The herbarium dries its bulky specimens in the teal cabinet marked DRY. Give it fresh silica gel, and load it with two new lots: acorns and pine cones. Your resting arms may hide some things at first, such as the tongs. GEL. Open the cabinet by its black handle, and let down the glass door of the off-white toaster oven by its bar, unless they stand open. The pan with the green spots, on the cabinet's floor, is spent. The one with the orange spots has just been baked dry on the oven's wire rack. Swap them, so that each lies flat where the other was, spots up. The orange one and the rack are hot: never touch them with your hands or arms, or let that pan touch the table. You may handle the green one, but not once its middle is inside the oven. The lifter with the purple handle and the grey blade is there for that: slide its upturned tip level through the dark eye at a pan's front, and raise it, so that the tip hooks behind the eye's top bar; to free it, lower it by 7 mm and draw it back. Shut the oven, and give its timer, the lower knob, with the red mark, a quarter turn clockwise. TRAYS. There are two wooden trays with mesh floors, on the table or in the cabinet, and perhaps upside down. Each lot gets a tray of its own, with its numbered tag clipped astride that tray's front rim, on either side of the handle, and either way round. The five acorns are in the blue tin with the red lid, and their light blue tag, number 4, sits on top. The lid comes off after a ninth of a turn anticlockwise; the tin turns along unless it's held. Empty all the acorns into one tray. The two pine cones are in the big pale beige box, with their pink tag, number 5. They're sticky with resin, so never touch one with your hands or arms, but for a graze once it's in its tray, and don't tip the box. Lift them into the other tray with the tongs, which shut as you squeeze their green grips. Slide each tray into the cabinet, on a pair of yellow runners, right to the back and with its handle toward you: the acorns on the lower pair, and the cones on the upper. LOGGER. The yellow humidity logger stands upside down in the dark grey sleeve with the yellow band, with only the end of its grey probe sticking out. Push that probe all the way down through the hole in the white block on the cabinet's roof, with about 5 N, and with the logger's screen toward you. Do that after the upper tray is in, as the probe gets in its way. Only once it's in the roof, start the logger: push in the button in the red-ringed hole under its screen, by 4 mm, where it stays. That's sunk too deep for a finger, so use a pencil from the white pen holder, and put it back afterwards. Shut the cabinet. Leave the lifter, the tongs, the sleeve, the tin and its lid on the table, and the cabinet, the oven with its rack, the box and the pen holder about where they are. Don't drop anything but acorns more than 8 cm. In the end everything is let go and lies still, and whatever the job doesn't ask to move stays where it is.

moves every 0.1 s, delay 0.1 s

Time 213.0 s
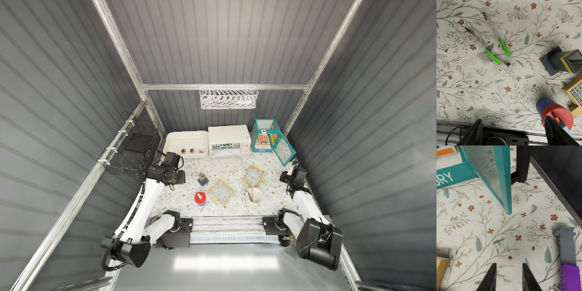C550 R612694352525566571593504464027 L439668331495594534599501513061

R485491529511499497500
R487487530513499497500
R485485533514499497500
R477488539515496497500
R484487530513498498500
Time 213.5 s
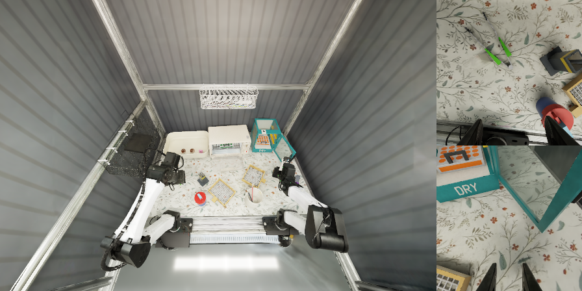C550 R604696362522560577595504470027 L439668331495594534599501513061

R484482532515498498500
R482479536516498498500
R474482542516496497500
R482480535514498498500
R483475537517498498500
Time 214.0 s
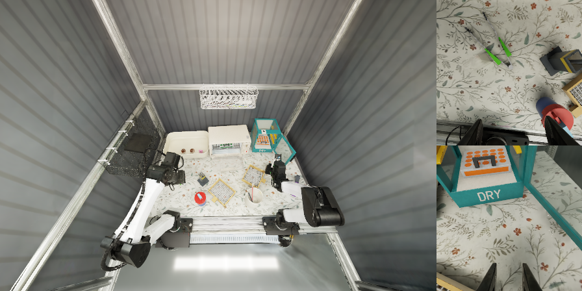C550 R593698373516553583598503479027 L439668331495594534599501513061

R481474539518497499500
R473479543517495498500
R480480533514496499500
R480477534515496498500
R479478535516496498500
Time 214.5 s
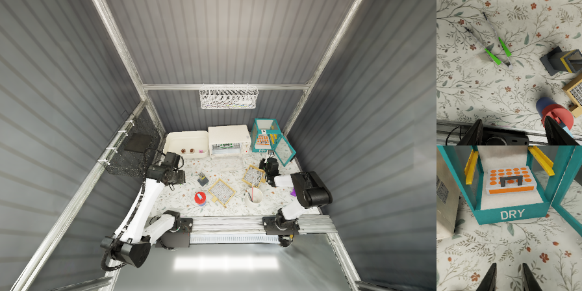C550 R586696383512544589599504484027 L439668331495594534599501513061

R473482538515495497500
R478485530513496497500
R483485526513496498500
R486487523512497498500
R486490522511497498500
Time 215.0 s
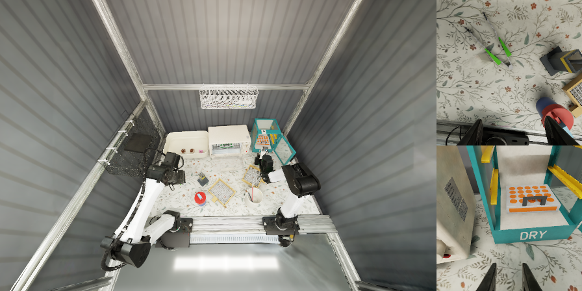C550 R579696393508535594599504491027 L439668331495594534599501513061

R485491519510496498500
R488490517510497499500
R490490515509497499500
R490491513508497499500
R489491512507497499500
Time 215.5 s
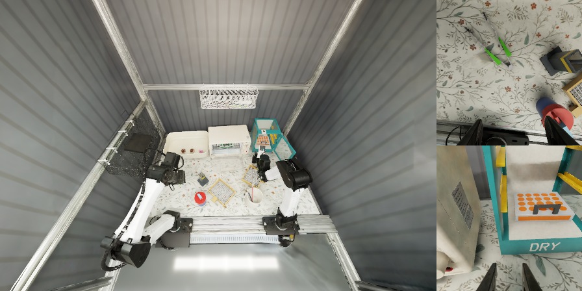C550 R575697398506529596600503493027 L439668331495594534599501513061

R488493512507496499500
R488494512506497499500
R491494509506497499500
R492493507505497499500
R494493505505498499500
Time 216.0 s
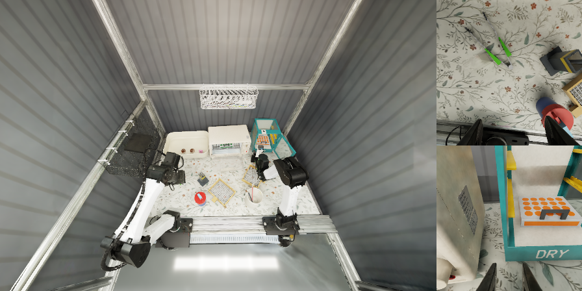C550 R573697401504525597600502495027 L439668331495594534599501513061

R494494505504498500500
R495494505503498500500
R494495505503498500500
R495495504503498500500
R496497502
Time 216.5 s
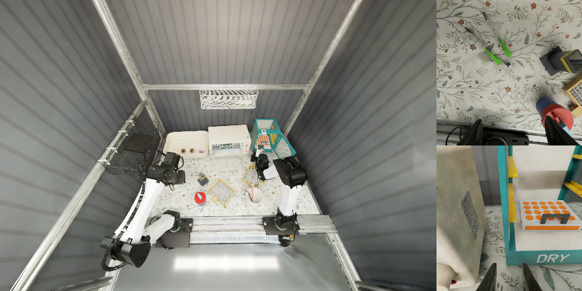C550 R573696402504523597600502495027 L439668331495594534599501513061

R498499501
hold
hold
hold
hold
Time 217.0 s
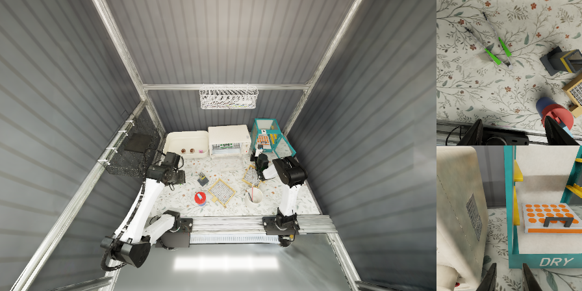C550 R572695402503522598600502497027 L439668331495594534599501513061

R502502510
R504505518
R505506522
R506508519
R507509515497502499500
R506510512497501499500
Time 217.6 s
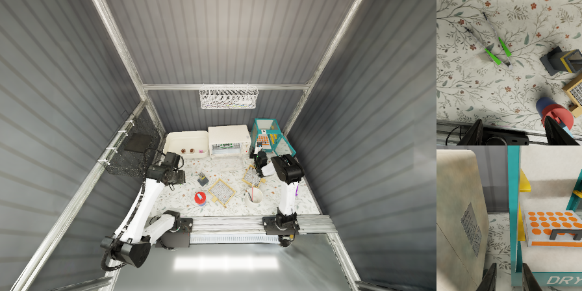C550 R571695410502519598600503498027 L439668331495594534599501513061

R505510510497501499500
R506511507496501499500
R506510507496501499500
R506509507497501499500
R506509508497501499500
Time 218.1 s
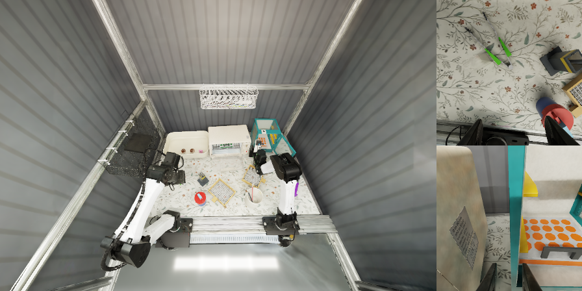C550 R571696413502519598600503498027 L439668331495594534599501513061

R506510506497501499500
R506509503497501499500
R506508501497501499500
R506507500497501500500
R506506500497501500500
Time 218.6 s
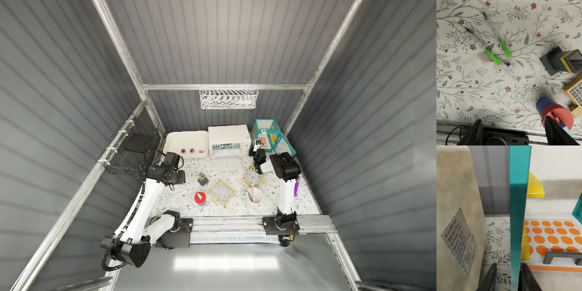C550 R571697415501519598600502498027 L439668331495594534599501513061

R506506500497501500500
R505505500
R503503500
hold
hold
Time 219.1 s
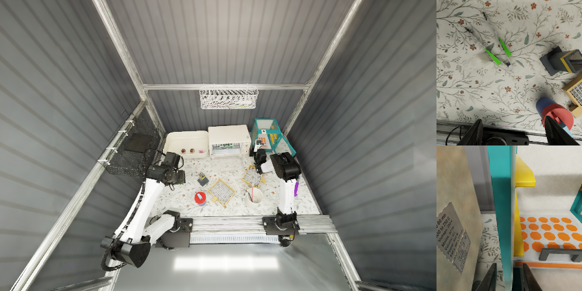C550 R573698415502522598600502497027 L439668331495594534599501513061

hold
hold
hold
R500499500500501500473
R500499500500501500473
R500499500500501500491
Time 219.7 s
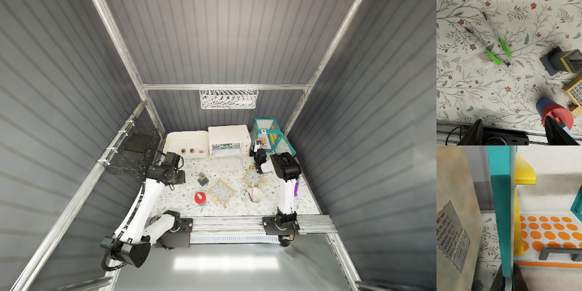C550 R573699415502522597600502497009 L439668331495594534599501513061

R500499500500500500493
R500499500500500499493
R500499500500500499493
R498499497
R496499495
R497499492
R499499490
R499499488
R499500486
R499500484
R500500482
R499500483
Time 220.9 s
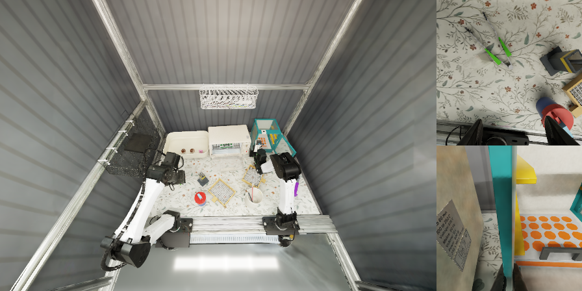C550 R573699415502522598600502498008 L439668331495594534599501513061

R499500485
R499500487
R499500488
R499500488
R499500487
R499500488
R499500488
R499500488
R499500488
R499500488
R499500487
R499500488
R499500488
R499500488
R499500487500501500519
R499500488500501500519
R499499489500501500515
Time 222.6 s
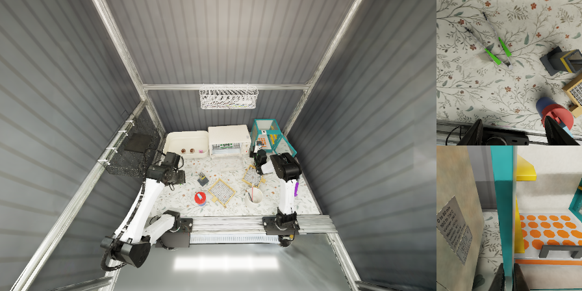C550 R573700412502523597600502498018 L439668331495594534599501513061

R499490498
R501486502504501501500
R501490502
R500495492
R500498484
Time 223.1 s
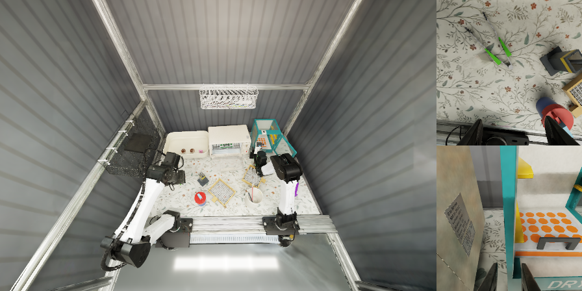C550 R573698410503522598600501497025 L439668331495594534599501513061

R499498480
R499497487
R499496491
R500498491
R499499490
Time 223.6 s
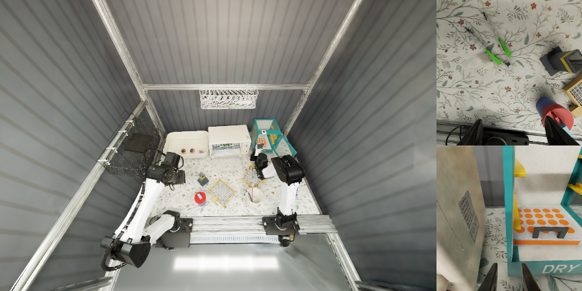C550 R573697404503522598600501497025 L439668331495594534599501513061

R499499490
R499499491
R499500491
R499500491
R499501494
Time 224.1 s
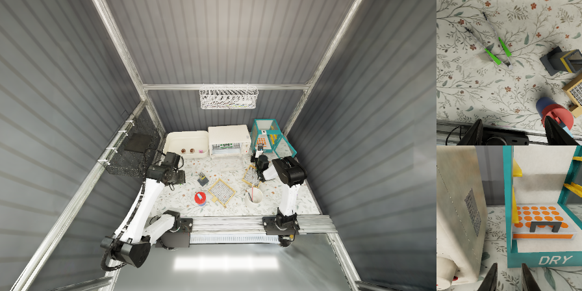C550 R573696400503522598600501497025 L439668331495594534599501513061

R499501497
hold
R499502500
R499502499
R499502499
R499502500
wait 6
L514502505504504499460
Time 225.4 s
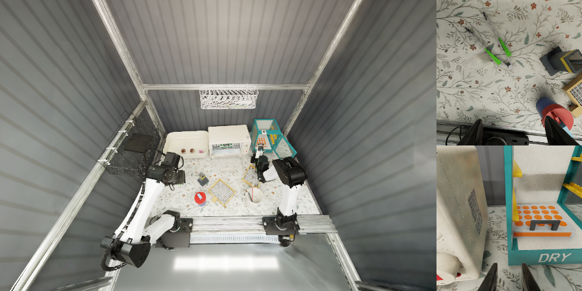C550 R572696399503521598600502497025 L439668331495594534599501513061

L528504510507508498460
L539506515510511497460
L542506518511509497479
L541505521513507497493
L541505523513506497500
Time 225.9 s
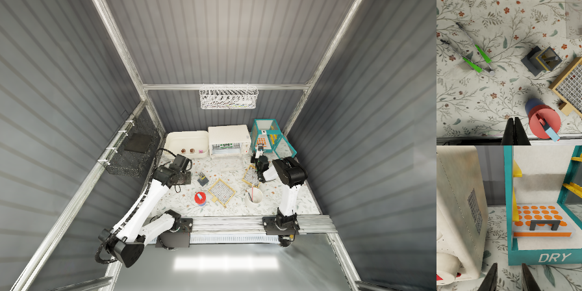C550 R572696399503521598600502497025 L454670333503591541600498496000

L528504520510502498500
L529503521510502497500
L533502522511504497500
L541504522512507497500
L531503518510504497500
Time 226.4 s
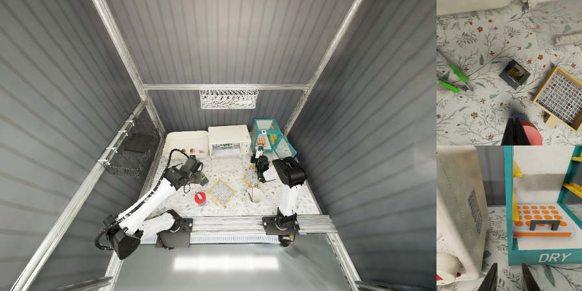C550 R572696399503521598600502497025 L467672339510586549599497486000

L532502519511504497500
L535502520512505497500
L543504522512507497500
L532503518510505497500
L533501519511505496500
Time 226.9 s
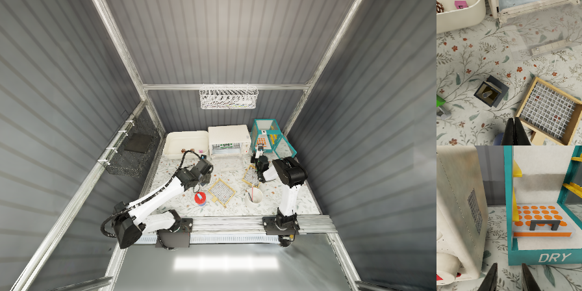C550 R572696399503521598600502497025 L479675343516582555597496477000

L536500520512507496500
L544502521513509497500
L534502517510507498500
L535500517511507497500
L537499519512508497500
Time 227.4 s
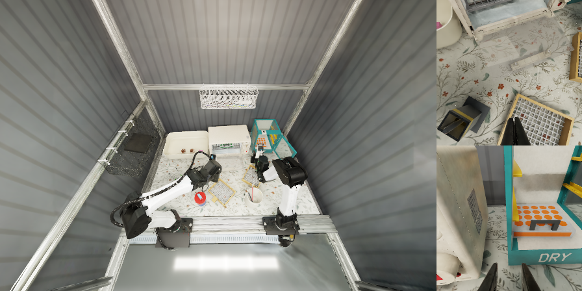C550 R572696399503522598600502497025 L492677349524576561595495468000

L544501520513510497500
L535500516511508498500
L536497517512508496500
L540494518513509496500
L547497520514511496500
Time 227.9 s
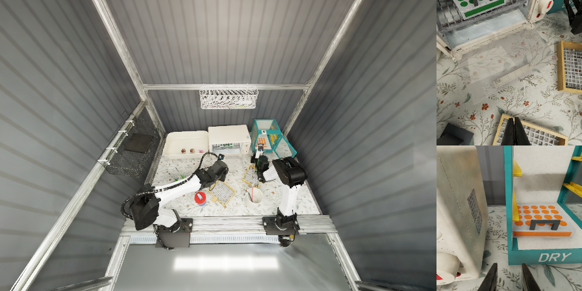C550 R572696399503522598600502497025 L505680354532569565591497458000

L539495516512509496500
L541491517513509494500
L545488519514509493500
L553492521515511493500
L542492516512509494500
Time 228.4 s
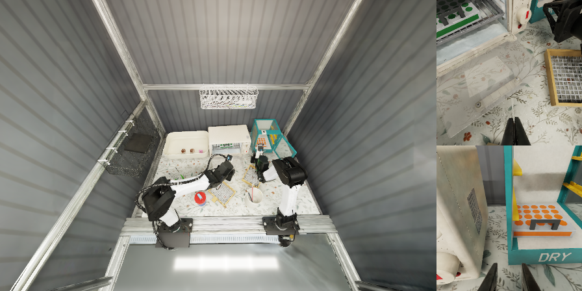C550 R572696399503522598600502497025 L517684358539563567586501449000

L536499513511509493500
L534506512511508493500
L537517512511509493500
L528530508508507495500
L518533505507506495500
